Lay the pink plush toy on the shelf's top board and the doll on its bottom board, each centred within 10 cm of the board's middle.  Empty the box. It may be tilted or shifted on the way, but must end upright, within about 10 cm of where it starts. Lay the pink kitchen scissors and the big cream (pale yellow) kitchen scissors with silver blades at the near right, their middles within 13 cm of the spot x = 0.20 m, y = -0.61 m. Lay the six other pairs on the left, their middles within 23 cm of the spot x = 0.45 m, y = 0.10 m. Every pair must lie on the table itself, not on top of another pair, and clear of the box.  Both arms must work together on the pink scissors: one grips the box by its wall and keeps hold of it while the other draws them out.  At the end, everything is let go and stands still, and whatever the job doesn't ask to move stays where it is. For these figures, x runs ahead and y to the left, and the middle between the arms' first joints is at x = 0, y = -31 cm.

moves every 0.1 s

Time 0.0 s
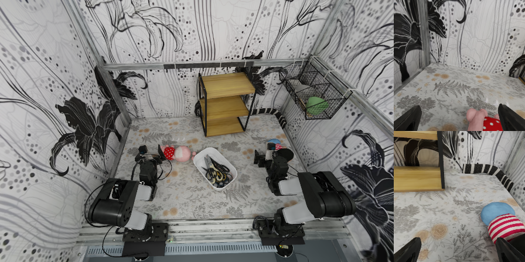C549 R590693378505528596600492498089 L433678374480506598597490521089

L504501502496506504500
L507503503492511508500
L511503505489516512500
L513503506487519514500
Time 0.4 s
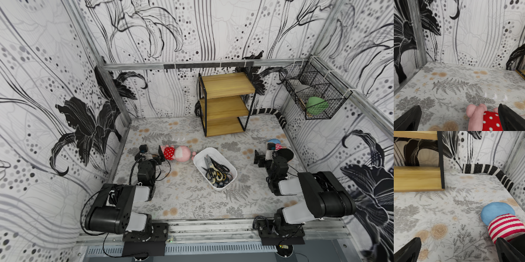C549 R590693378505528596600492498089 L434678375487510599599497513089

L516505507485521516500
L518508507484522516500
L518511506483522516500
L518513504483522516500
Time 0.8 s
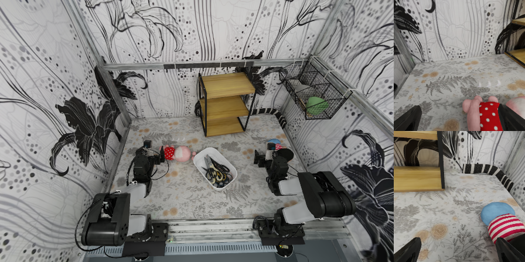C549 R590693378505528596600492498089 L437679377503522597599512494089

L517512503483522516500
L517510502484523516500
L516508502484523516500
L516508501484523516500
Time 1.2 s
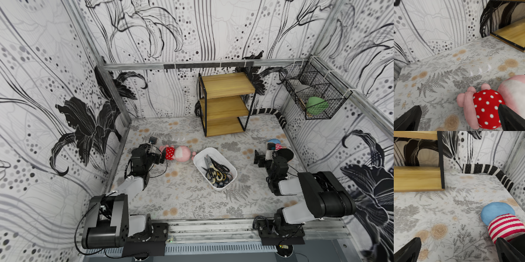C549 R590693378505528596600492498089 L441680379517537591593524472089

L516509500484522515500
L515511498484522515500
L514515497483522515500
L514514497483522515500
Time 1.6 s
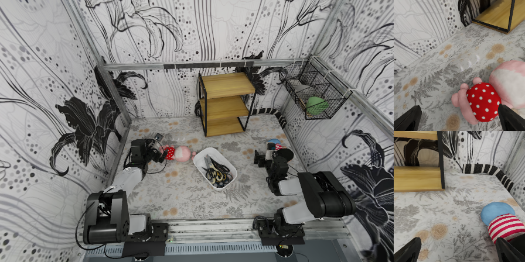C549 R590693378505528596600492498089 L445680380527550583583532454089

L513513497483522515500
L513512496483522515500
L514512495483522514500
L515512493483522514500
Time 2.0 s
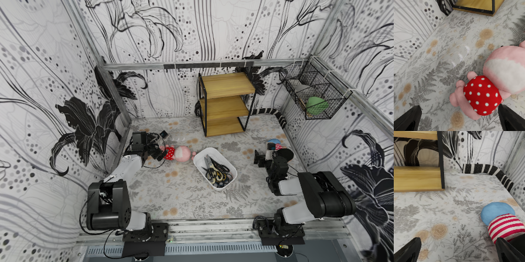C549 R590693378505528596600492498089 L447682383532566568565537433089

L516512492483522514500
L517511491482523514500
L515511491482522514500
L514511491482522515500
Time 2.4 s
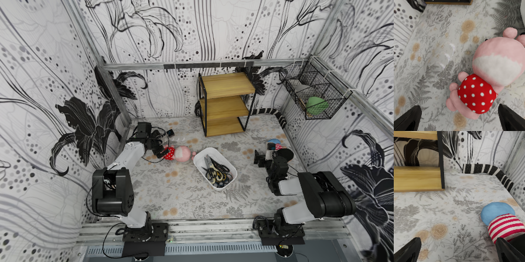C549 R590693378505528596600492498089 L452683384534579551544535417089

L512512489482521515500
L511512489482521515500
L509512488482521516500
L508511488481521516500
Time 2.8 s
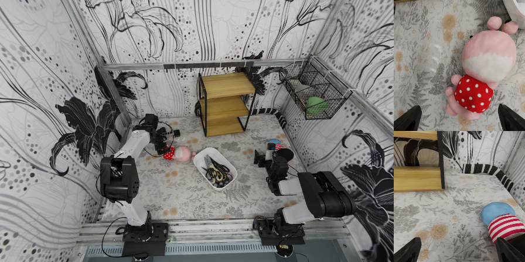C549 R590693378505528596600492498089 L456685386530589534522529407089

L508510487481521516500
L508510486481520516500
L504509483484515512500
L503508483484514511500
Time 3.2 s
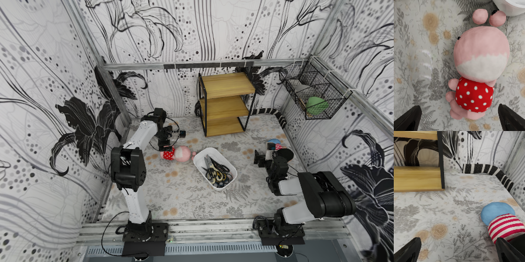C549 R590693378505528596600492498089 L459686388523595522503521402089

L502507484484514512500
L503506488486513510500
L505507486485514511500
L504507484483515512500
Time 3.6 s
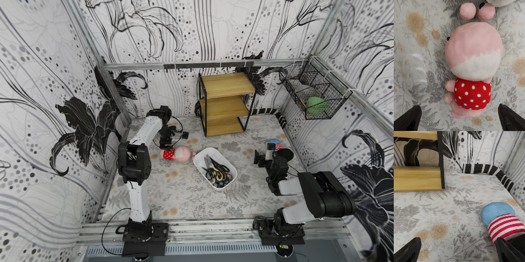C549 R590693378505528596600492498089 L460687388514599510488512401089

L503505486485513511500
L501505483487509508500
L497504480489505505500
L496502483491503503500
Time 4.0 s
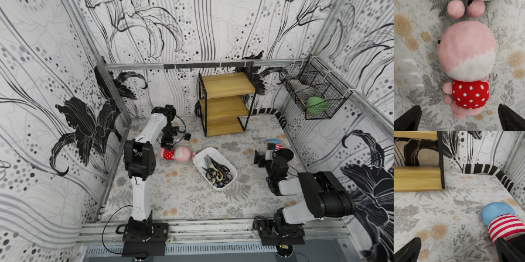C549 R590693378505528596600492498089 L462688387508600503480504402089

L498502487493502502500
L499502489494502502500
L499503490494501502500
L500503493496501501500
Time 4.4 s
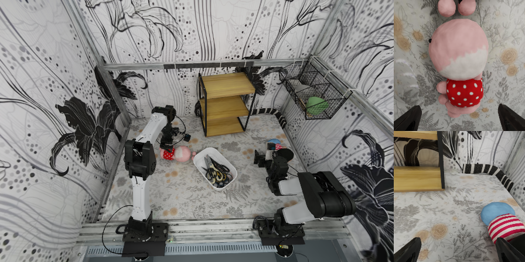C549 R590693378505528596600492498089 L461688385506600499479500402089

L501501496
L501500498
hold
hold
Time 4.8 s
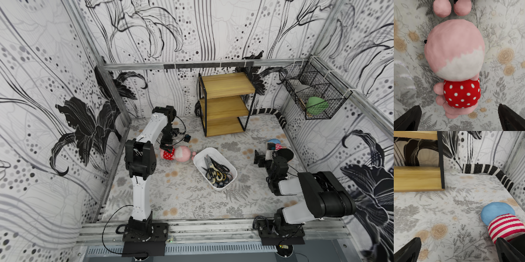C549 R590693378505528596600492498089 L461688384505600497478498402089

hold
L500515500
L500530500
L500536501
L502534506504499499500
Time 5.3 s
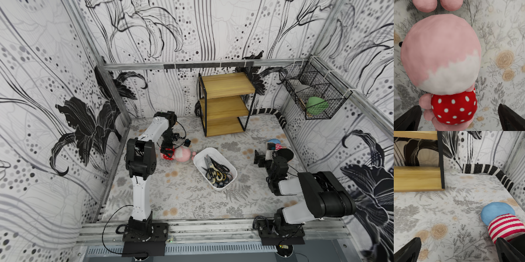C549 R590693378505528596600492498089 L460698381504600492478493403089

L504531511506499499500
L504530511505499499500
L504528511505499499500
L503523509504499499500
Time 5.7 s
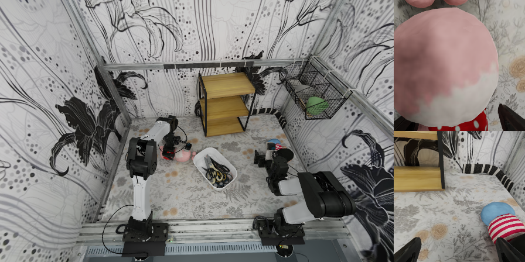C549 R590693378505528596600492498089 L461705382505600495478496403089

L502521507503498499500
L502513506503498499500
L502509505
L502506503
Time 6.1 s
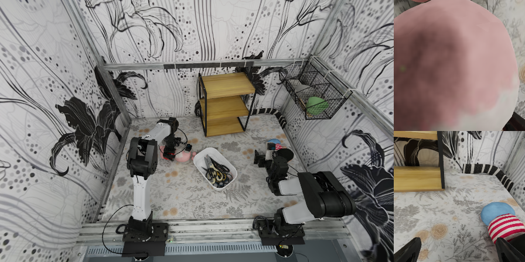C549 R590693378505528596600492498089 L461709383505600497477498403089

L501505502
L501505501
L500503501
L501502501500499500495
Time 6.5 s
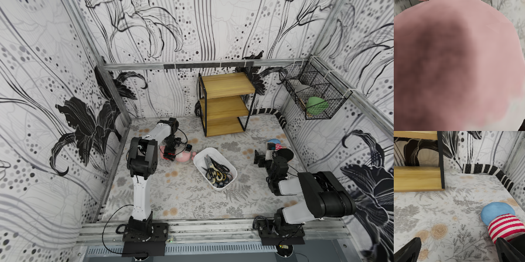C549 R590693378505528596600492498089 L461710384505600498479499402088

L500501501500499500495
L500501500500500500490
L500501500500500500490
L500501499499500500490
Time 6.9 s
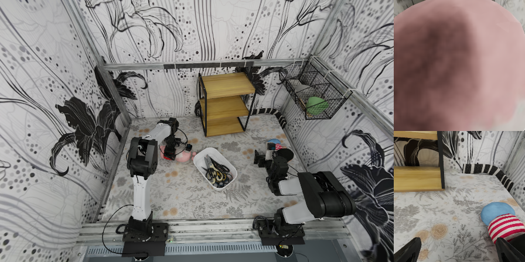C549 R590693378505528596600492498089 L462710384506600498479499402077

L500501499499500500490
L500501499499500500490
L500501499499500500490
L500500499499500500490
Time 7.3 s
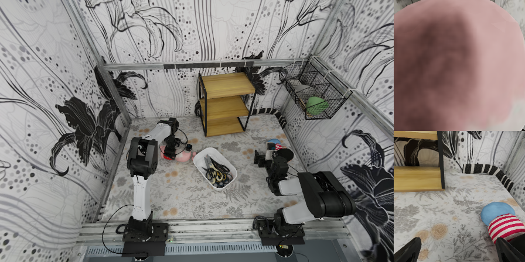C549 R590693378505528596600492498089 L462710384506600498479499402069

L500500499499500500490
L500500499500501500490
L500500499500501500495
L500499499500501500495
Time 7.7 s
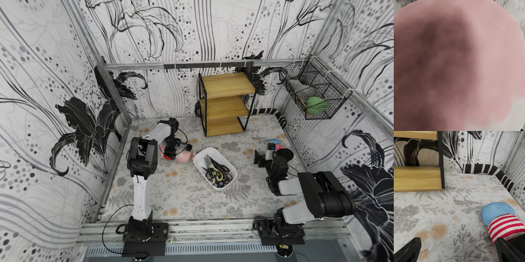C549 R590693378505528596600492498089 L462710384506600498479499402067

L495480503500500500495
L490460506500500500505
L490461506
L492472502
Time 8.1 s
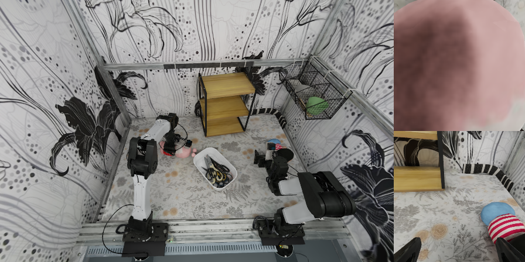C549 R590693378505528596600492498089 L462703387506600499479500402067

L492488495
L494492495
L494492499
L495492500
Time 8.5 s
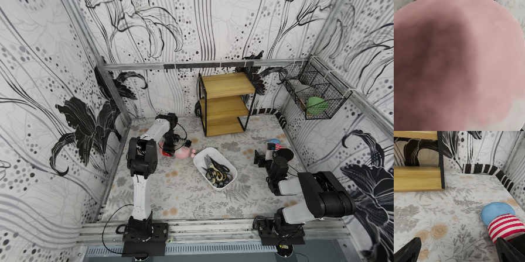C549 R590693378505528596600492498089 L461702385505600496479497402067

L495492501
L497492502
L499492502
L500492502
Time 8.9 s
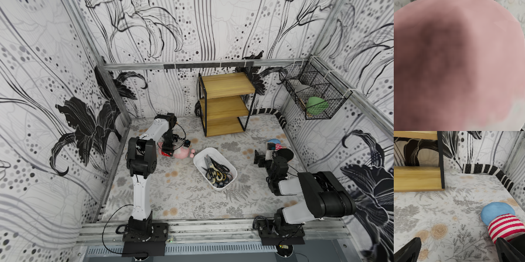C549 R590693378505528596600492498089 L459702385505600495479497402067

L501492502
L500493502
L500495502
L500498502
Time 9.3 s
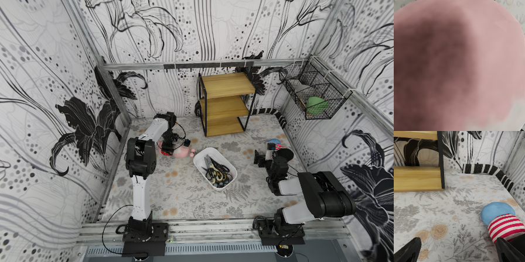C549 R590693378505528596600492498089 L460700385505600497479498402067

L500500501
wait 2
L506502505500492500500
L513503509500485500500
L518506513499478500500
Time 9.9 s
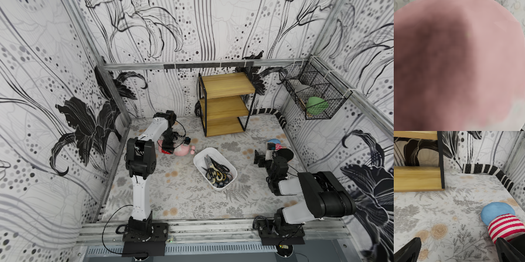C549 R590693378505528596600492498089 L460697388506600501486502401067

L521512512497474500500
L524520509495473500500
L523524507494472500500
L522523507494471500500
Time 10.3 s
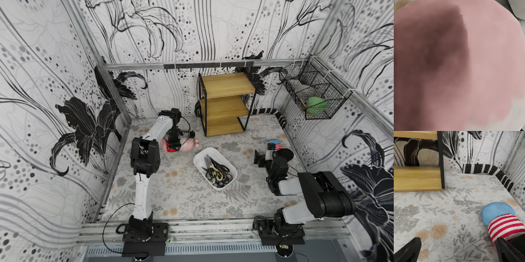C549 R590693378505528596600492498089 L467698392507600503510502401067

L522520510495470501500
L522520510495470501500
L522521510495471501500
L520524507495472501500
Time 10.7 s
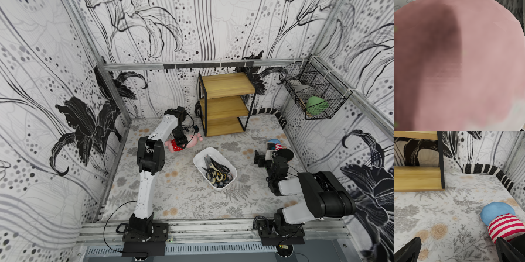C549 R590693378505528596600492498089 L474699397508600505536502407067

L517526506495474502500
L512534503495480502500
L509540503496487503500
L505536501497492503500
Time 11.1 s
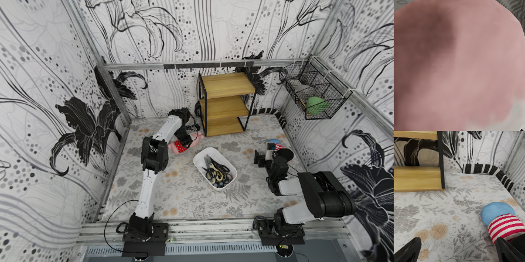C549 R590693378505528596600492498089 L477702398507600504551499414067

L503531501497495503500
L503526500498497502500
L503523500498498502500
L503523500498499502522
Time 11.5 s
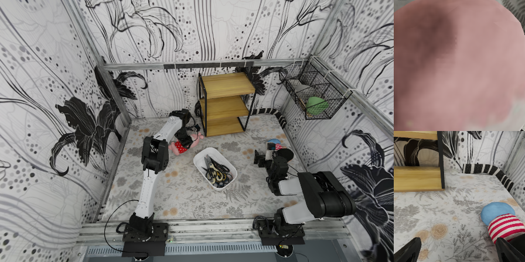C549 R590693378505528596600492498089 L477705398507600504554500416071

L503521499498499502522
L503520498497500502514
L502515498
L501507499
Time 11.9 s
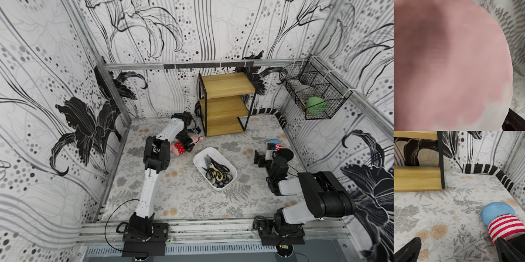C549 R590693378505528596600492498089 L478710398505600502554499416088

hold
L499489500
L499477499
L498462498
L496451497501500500500
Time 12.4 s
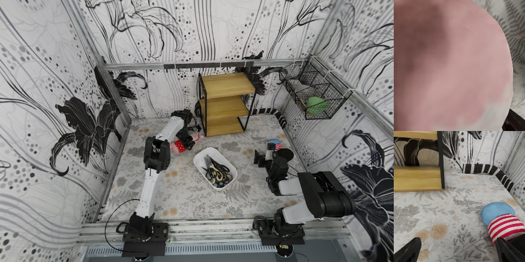C549 R590693378505528596600492498089 L478704399506600504554500416088

R504499503493502497500 L493448493503500498500
R508499505486503495500 L489450488503501496500
R509496506487504495500 L489457487502501496500
R512498506482505493500 L485462489508503489500
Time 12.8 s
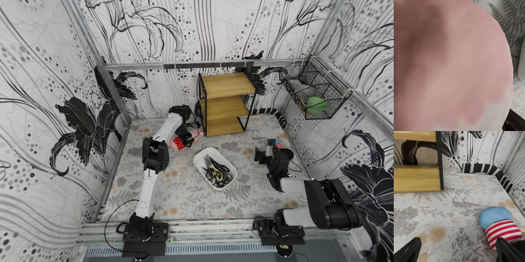C549 R590689380505532594599490498089 L478697398506600504554500416088

R516510502475506491500 L480470489513504483500
R519511503471507489500 L477478490518506478500
R521507502471508488500 L480476504525507474500
R521509499469508487500 L486476513529508473500
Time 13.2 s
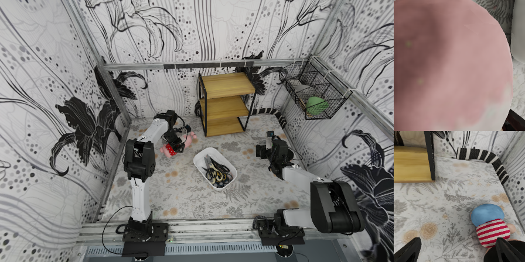C549 R594688385513552584598482496089 L466696388523597508554494416088

R522513496467508487500 L490477514530510472500
R523515494466508487500 L491477512529510472500
R523513492467509487500 L490476510529511472500
R524510492467509487500 L489473509530511472500
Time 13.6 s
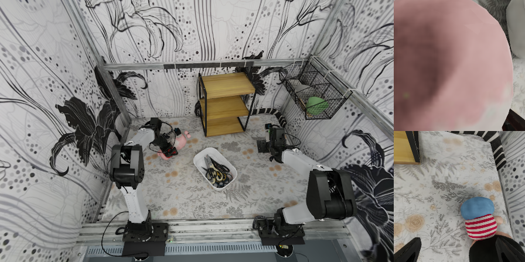C549 R599689388524572566596472496089 L459699387546586522550495414088

R524508492468508487500 L489472507531511473500
R523506491468508487500 L489471505531511473495
R524505489468508487500 L489470504531511473495
R523504488469507487500 L489471503530511475490
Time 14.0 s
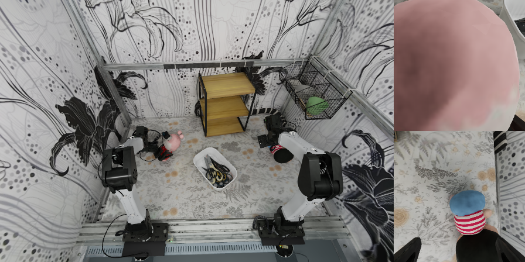C549 R603689391534583543593463499089 L453699386567567533546498411082

R521503486472507488500 L490473501528510478490
R519502484475506489500 L492476500524510481490
R516501483481505492500 L497479500519508486490
R515500485484505493500 L498482499516507488490
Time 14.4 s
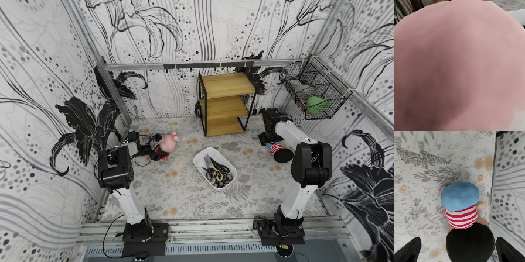C549 R607690390541588525590457504089 L449697386577550539543505410070

R514499487486505493500 L498484497514507488490
R513499491486505493500 L495485497514506488490
R513499491486505493500 L493487496513505488492
R513499491486505493500 L493486496513505488493
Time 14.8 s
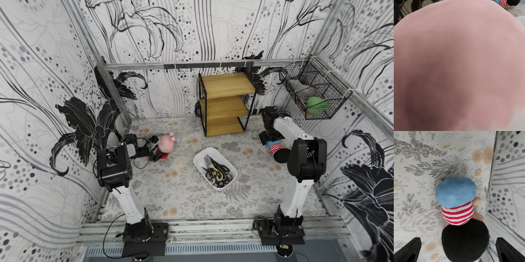C549 R608690391544588516589454506089 L448697385583540540541507409065

R512498490487504494500 L494487496512505490495
R511498489490504495500 L496487497510504492495
R510499488492503495500 L498487498508503494505
R509499489494503496500 L499487499507502495500
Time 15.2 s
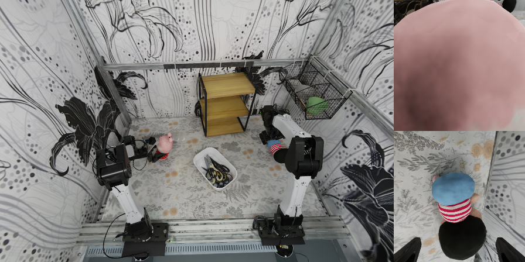C549 R609690390546588510588453508089 L447697385585534540539509408065

R508499491495502496500 L499488499506502496500
R508499493496502496500 L499489499506502496500
R507499494497502497500 L499489498505502496500
R504499496498501498500 L499490498504502496500
